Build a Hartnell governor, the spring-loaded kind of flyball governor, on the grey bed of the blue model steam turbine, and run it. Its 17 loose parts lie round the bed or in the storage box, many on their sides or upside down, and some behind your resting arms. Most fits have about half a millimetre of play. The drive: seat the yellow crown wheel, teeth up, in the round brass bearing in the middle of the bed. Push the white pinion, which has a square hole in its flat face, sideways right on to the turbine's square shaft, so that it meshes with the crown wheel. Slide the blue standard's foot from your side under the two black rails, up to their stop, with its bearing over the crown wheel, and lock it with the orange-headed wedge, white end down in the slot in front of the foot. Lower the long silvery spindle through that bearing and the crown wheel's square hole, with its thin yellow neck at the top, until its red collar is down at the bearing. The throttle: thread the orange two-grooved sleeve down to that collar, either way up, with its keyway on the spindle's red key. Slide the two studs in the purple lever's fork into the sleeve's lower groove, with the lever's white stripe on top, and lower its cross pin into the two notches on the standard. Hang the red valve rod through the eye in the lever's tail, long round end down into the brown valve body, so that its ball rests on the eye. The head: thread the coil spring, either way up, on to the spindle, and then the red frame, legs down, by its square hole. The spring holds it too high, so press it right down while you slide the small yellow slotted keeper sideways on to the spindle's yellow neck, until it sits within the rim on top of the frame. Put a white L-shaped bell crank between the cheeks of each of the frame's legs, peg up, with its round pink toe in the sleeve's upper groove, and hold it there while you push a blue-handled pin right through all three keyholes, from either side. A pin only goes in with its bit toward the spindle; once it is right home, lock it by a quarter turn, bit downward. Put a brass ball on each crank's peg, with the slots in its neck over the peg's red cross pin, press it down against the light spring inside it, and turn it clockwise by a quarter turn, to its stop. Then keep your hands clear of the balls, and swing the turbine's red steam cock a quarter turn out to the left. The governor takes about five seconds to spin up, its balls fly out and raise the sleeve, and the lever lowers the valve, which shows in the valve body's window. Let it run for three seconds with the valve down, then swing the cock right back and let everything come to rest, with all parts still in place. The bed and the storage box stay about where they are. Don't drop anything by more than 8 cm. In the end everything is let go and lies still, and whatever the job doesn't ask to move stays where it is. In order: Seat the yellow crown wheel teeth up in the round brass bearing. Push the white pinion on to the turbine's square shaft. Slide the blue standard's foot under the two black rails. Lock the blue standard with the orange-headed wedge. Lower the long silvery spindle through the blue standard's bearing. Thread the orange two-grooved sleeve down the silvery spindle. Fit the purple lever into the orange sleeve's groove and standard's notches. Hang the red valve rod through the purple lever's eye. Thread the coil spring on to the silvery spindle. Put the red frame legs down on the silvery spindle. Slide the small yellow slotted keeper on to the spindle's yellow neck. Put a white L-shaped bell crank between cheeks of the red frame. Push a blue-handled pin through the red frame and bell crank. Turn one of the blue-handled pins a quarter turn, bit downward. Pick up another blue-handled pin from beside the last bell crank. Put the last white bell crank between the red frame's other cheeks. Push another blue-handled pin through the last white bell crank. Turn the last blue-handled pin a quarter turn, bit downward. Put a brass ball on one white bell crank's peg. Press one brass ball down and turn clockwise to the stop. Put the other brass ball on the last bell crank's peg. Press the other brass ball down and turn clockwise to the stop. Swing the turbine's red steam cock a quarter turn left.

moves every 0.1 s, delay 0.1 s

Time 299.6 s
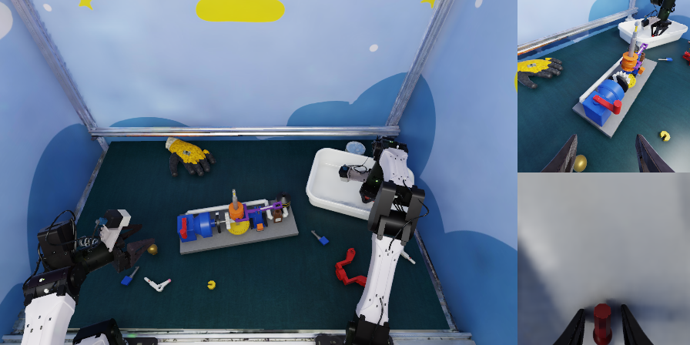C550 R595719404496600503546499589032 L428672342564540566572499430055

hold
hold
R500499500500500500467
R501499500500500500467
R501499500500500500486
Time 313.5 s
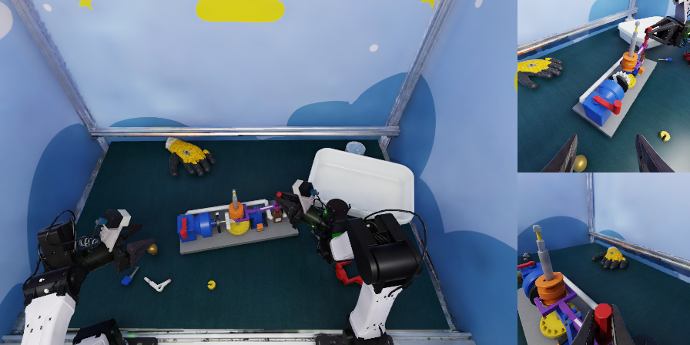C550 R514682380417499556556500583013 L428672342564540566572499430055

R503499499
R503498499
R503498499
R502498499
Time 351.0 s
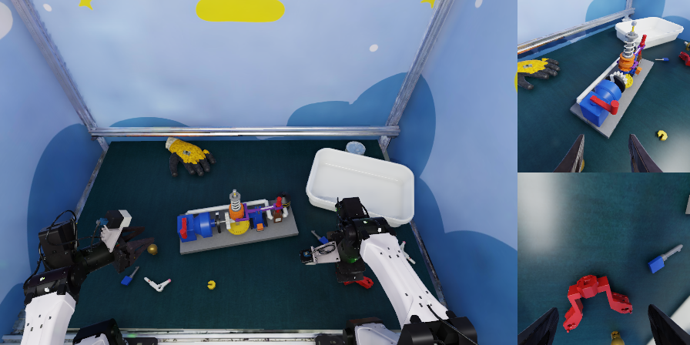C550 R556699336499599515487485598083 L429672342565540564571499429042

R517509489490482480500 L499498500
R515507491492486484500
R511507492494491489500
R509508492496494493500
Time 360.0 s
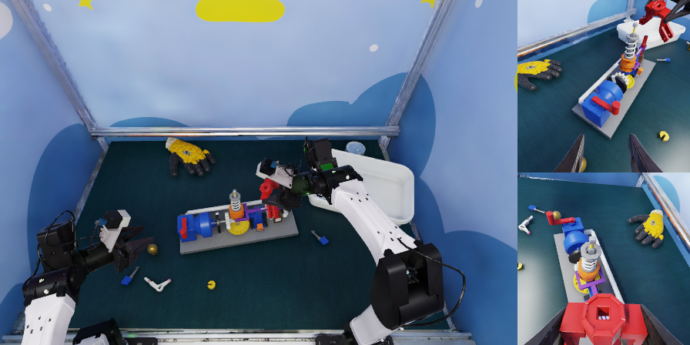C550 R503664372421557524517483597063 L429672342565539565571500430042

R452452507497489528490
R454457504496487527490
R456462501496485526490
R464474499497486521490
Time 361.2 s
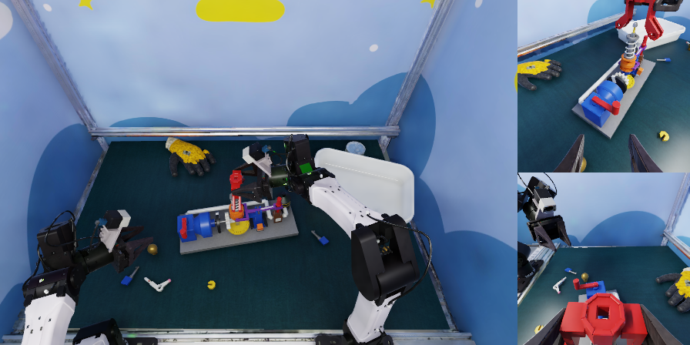C550 R483657372402520498498501600063 L429672342565539565571500430042

R491507501503499502490
R492503501503499502490
R492503501503499502490
R492503502503499502490
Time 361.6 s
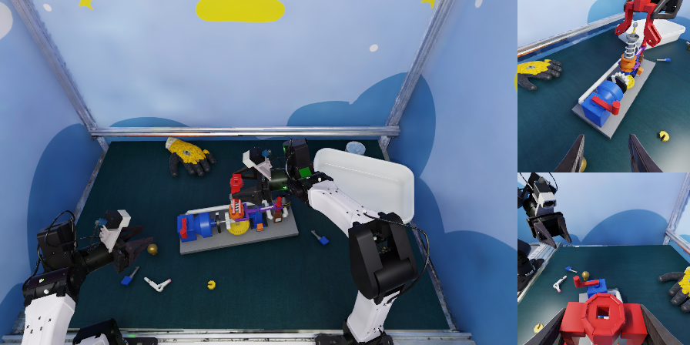C550 R483660372402519497498501600063 L429672342565539565571500430042

R492505502
R492505502
R492504502
R492503501
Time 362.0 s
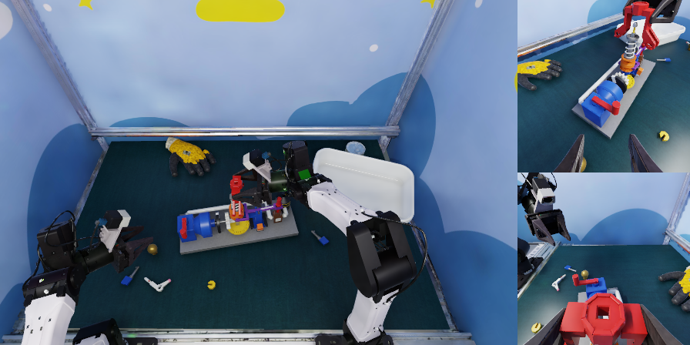C550 R483662372402519497498501600063 L429672342565539565571500430042

R492503501
R492502501
R492500501
R492499501
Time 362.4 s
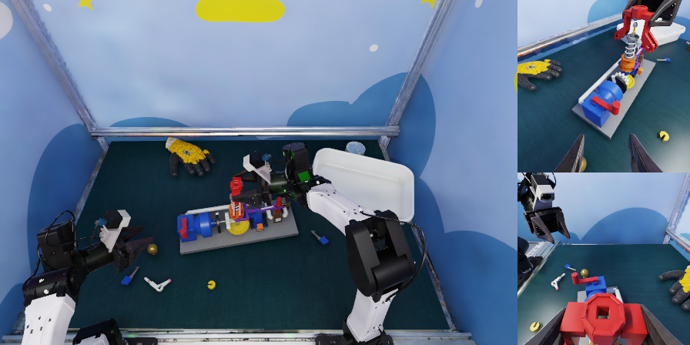C550 R483663372402519497498501600063 L429672342565539565571500430042

R492498501
R492498501
R492498501
R494498501
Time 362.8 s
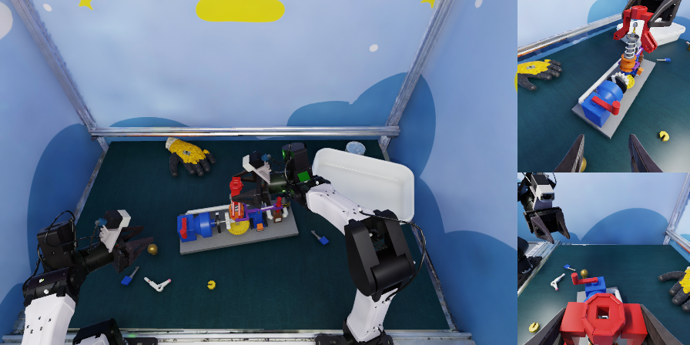C550 R482663372402519497497500600063 L429672342565539565571500430042

R496497501
R499497502
R499498502
R500498502
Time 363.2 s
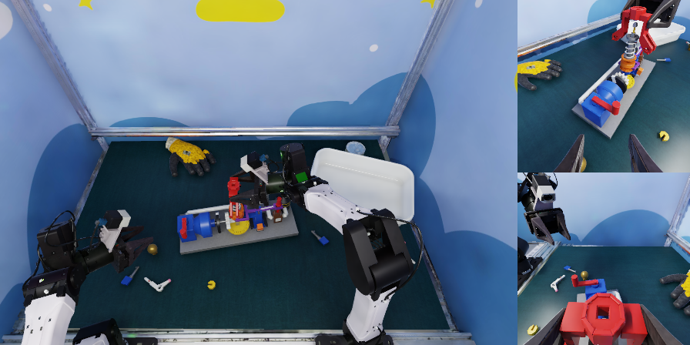C550 R481663372402518497496500600063 L429672342565539565571500430042

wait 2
R501501501
R502503502
R502506502
R502507501
R502507501
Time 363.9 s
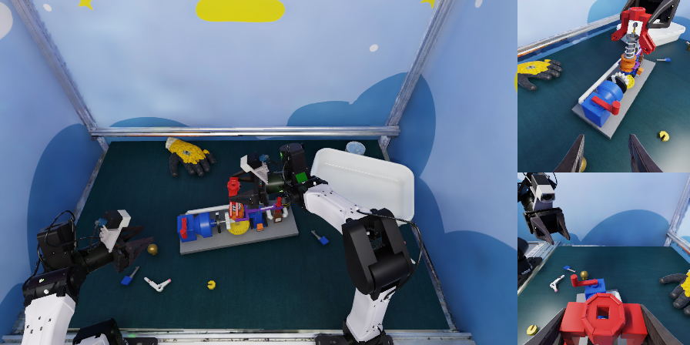C550 R481664373402518497496500600063 L429672342565539565571500430042

R503507500
R503509500
R503510500
R503511500
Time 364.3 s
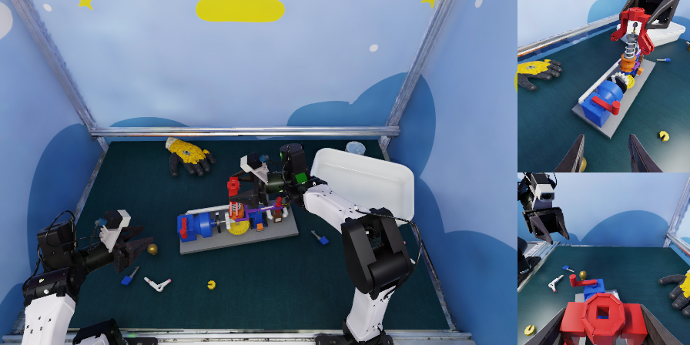C550 R481664373402517497496499600063 L429672342565539565571500430042

R503511499
R503512499
R503514499500501500490
R503514500
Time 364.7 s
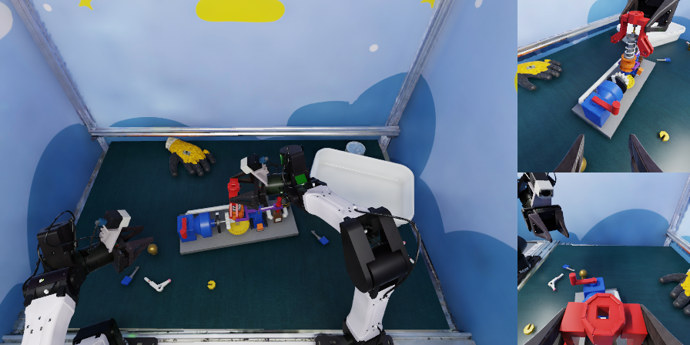C550 R481666373402517497496498600063 L429672342565539565571500430042

R503515500
R503514500
R503513500
R503511500
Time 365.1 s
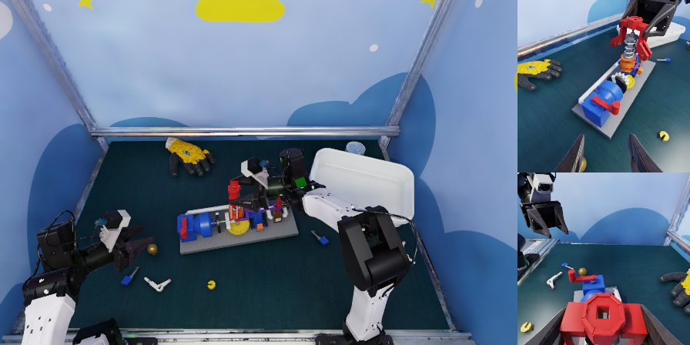C550 R481668373401517497496498600063 L429672342565539565571500430042

R503510500
R503510500
R503511500
R503511500
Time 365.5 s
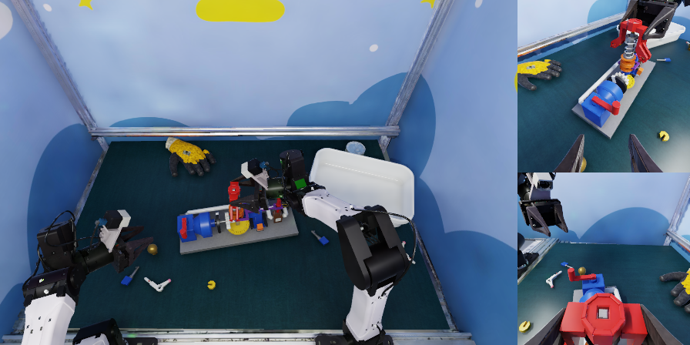C550 R481669373401517497496497600063 L429672342565539565571500430042

R503513500
R503515500
R503513499
R503510499
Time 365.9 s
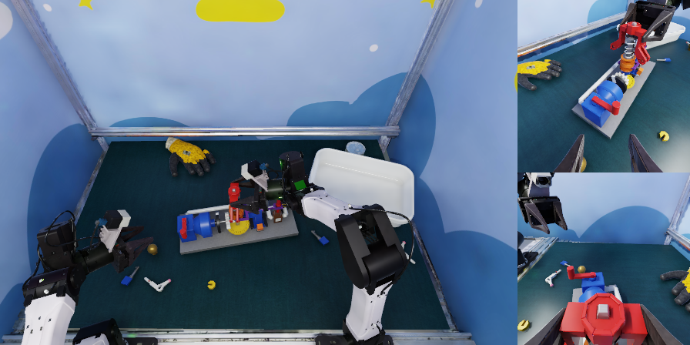C550 R481671373401517497496497600063 L429672342565539565571500430042

R503507499
R503506500
R503506500
R503506500
R503506500
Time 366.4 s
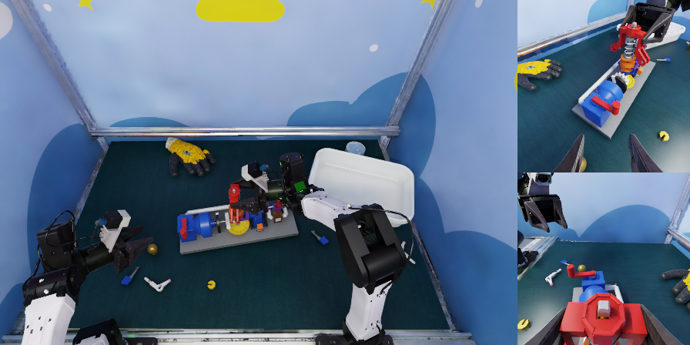C550 R481672373401517497496498600063 L429672342565539565571500430042

R502504500
R501502500
hold
hold
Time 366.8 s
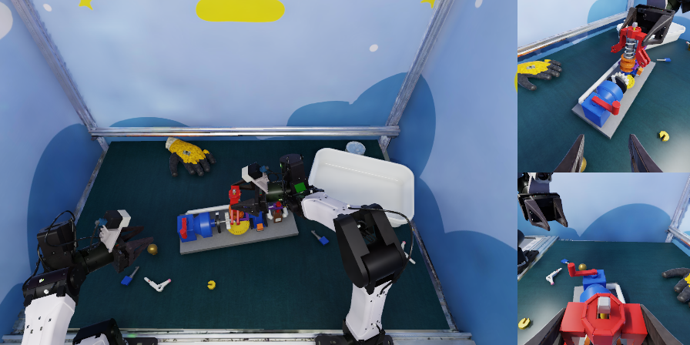C550 R481673372401517497496498600063 L429672342565539565571500430042

hold
R500501500499501500514
R500501500499501500512
R500501500499501500511
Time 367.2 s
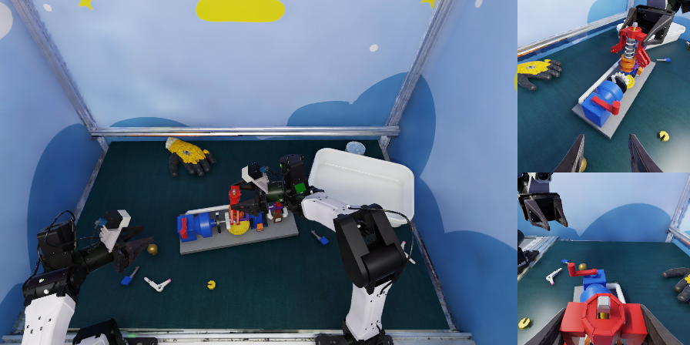C550 R481673372401517497497499600068 L429672342565539565571500430042

hold
R500499501
hold
hold
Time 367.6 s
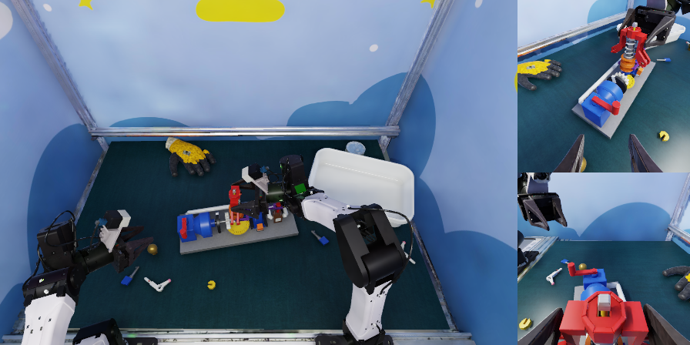C550 R481674372401517497497500600073 L429672342565539565571500430042

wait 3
R512498498500498500500
R523498495499497500500
R532496494499497500500
R536492491499496500500
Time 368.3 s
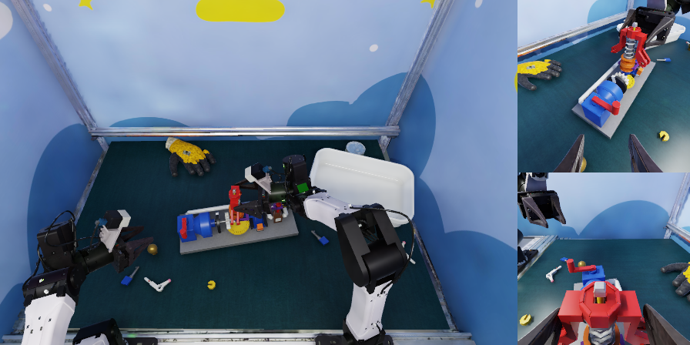C550 R485675373402518498498501600073 L429672342565539565571500430042

R524473479500496498500
R511455469500497495500
R498444457499497493500
R491442450499497491500
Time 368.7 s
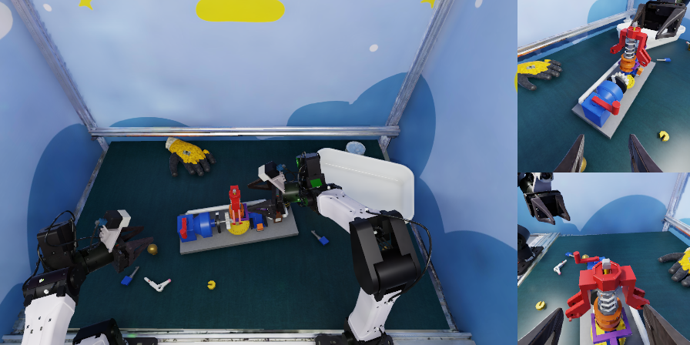C550 R493670370402522499499503600073 L429672342565539565571500430042

R490454443496498488500
R493465442494499486500
R498477445493501485500
R501484449494501485500
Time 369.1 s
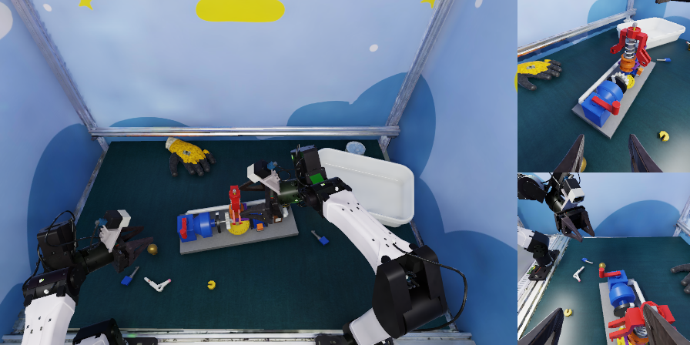C550 R489654354405531496496502600073 L429672342565539565571500430042

R503490454495502486500
R502502458496502485500
R500512459497502483500
R499516464497502484500
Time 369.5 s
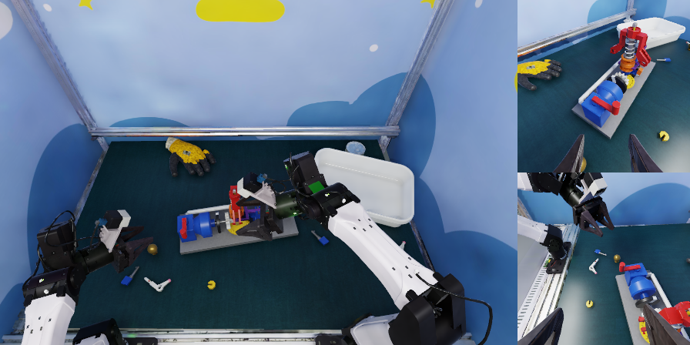C550 R488651340410543495497505600073 L429672342565539565571500430042

R497529473498502484500
R496538483498503485500
R494541489499502486500
R492540494501502489500
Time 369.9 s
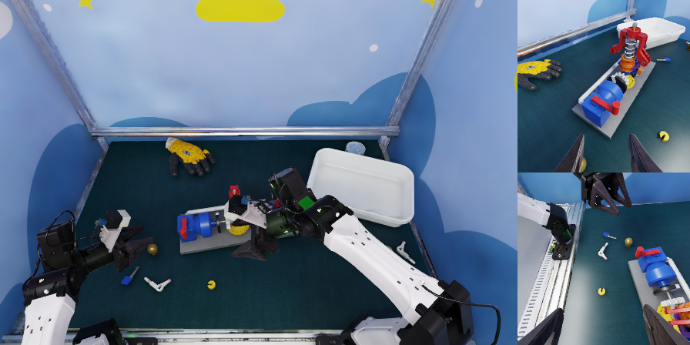C550 R486660331418556494497508600073 L429672342565539565571500430042

R488539499503501491500
R487538501504501492500
R486538502504501493500
R486537501505501494500
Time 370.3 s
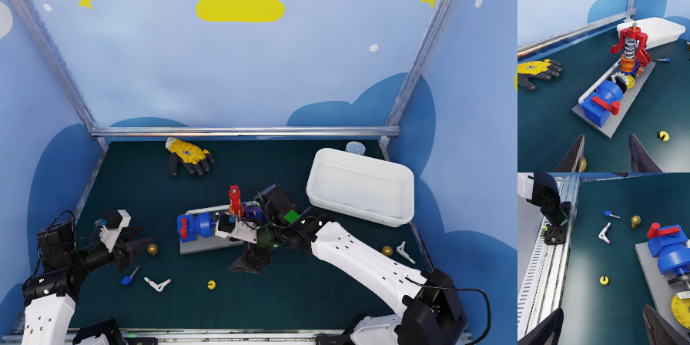C550 R483674329425566494498508600073 L429672342565539565571500430042

R487535501505501495500
R487536499505501495500
R487536499505500495500
R487535498505500496500
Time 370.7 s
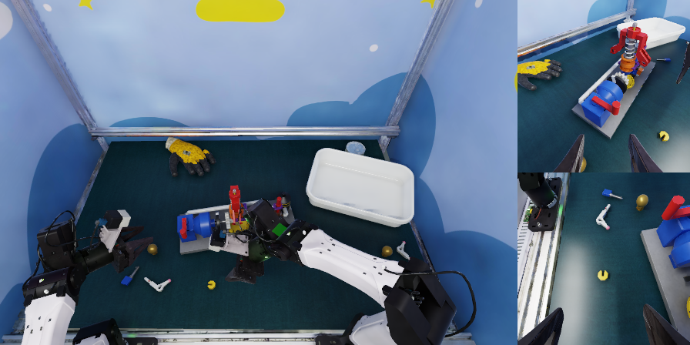C550 R480688327431572496499505600073 L429672342565539565571500430042

R488533499505500497500
R489528499505501498500
R490522500504501499500
R490517500504500500500
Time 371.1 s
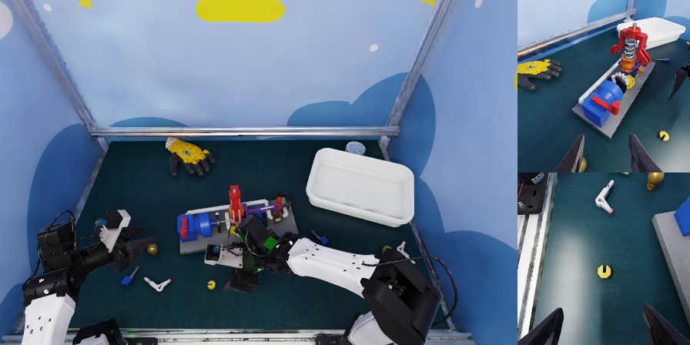C550 R478700325435576497499503600073 L429672342565539565571500430042

R491514501503500500500
R493510500
R493508500
R494507500
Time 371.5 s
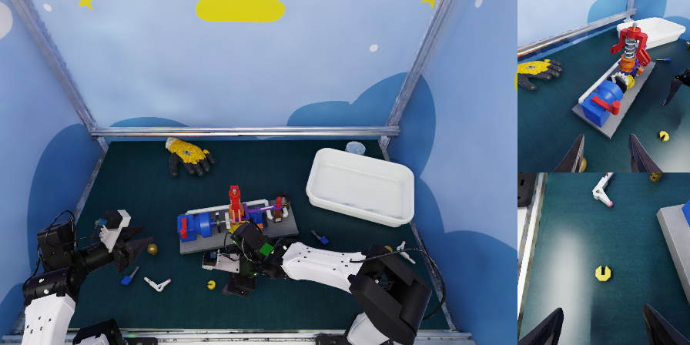C550 R476705325436577499500500600073 L429672342565539565571500430042

R493508499
R494509498
R494508498
R494507498
